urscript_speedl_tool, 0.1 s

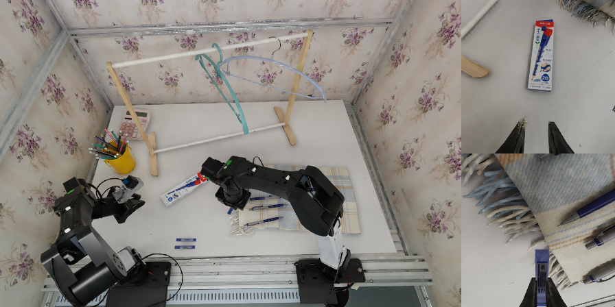R -10 863 344, 0 100 1, 88 0 -48, 10. L -326 813 340, 55 70 46, 65 0 -76, 24. Camera 923, -2 84 54, 100 2 0

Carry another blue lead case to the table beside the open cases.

speedl(in_tool([-0.069, -0.219, 0.055, 0.02, 0.00, -0.04]), a=5) # right
rq_move(255) # right
speedl(in_tool([0.000, 0.000, 0.000, 0.00, 0.00, 0.00]), a=5) # left
rq_move(184) # left
